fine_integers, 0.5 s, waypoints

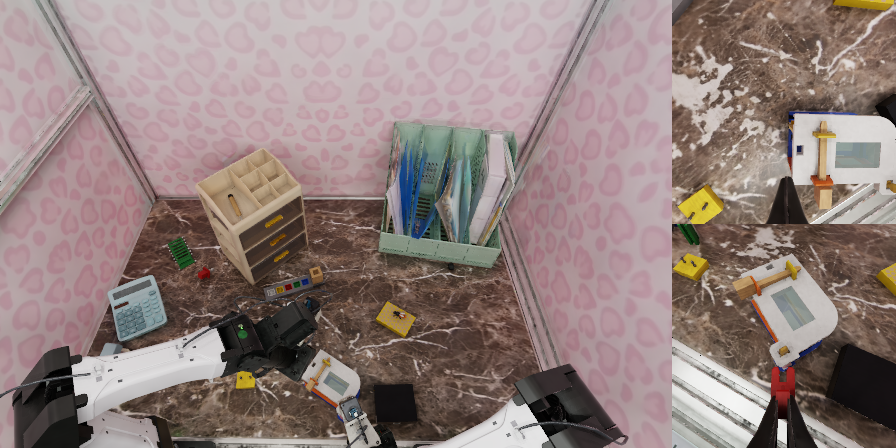R 44 -83 89, 64 31 -71, 45 -89 1, 9. L 180 31 122, 27 -28 -92, -52 -85 10, 0. Camera -103 -57 912, 63 2 -77, 1 -100 -1
4372,-8272,8927,-26797,-6458,-11191,909,18020,3135,12168,27922,-7633,5063,0

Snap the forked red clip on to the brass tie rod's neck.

4372,-8271,8927,-26797,-6457,-11190,0,16475,1719,11115,28850,-2283,916,0
